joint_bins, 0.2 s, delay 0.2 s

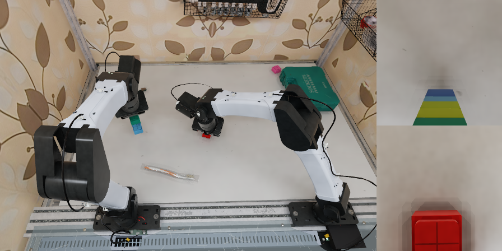R joints 54 132 103 -55 25 73, 325 28 32, 39 -17 -91, -35 -94 3, 58. L joints -5 79 61 -48 -10 -22, 319 305 150, 40 14 -90, 33 -94 0, 31. Camera -175 122 748, 58 -1 -81, -2 -100 0

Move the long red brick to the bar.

121 113 106 133 128 133 159 128 128 128 128 128 128 0
